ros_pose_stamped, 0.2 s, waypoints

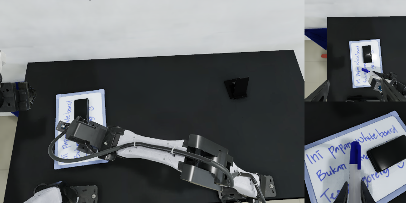R 202 255 64, 25 57 -78, 93 -36 4, 18. L 271 357 313, 46 0 -89, 0 -100 0, 82. Camera 55 17 807, 34 -2 -94, -5 -100 0
right_pose: {position: {x: 0.2024, y: 0.2550, z: 0.0644}, orientation: {x: -0.775, y: -0.536, z: -0.284, w: 0.174}}
right_gripper: {position: 0.0178}
left_pose: {position: {x: 0.2706, y: 0.3570, z: 0.3126}, orientation: {x: 0.971, y: -0.002, z: 0.238, w: 0.000}}
left_gripper: {position: 0.0818}

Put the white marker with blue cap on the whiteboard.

right_pose: {position: {x: 0.1930, y: 0.2767, z: 0.0577}, orientation: {x: -0.738, y: -0.586, z: -0.261, w: 0.207}}
right_gripper: {position: 0.0048}
left_pose: {position: {x: 0.2708, y: 0.3568, z: 0.3126}, orientation: {x: 0.971, y: -0.002, z: 0.238, w: 0.000}}
left_gripper: {position: 0.0822}
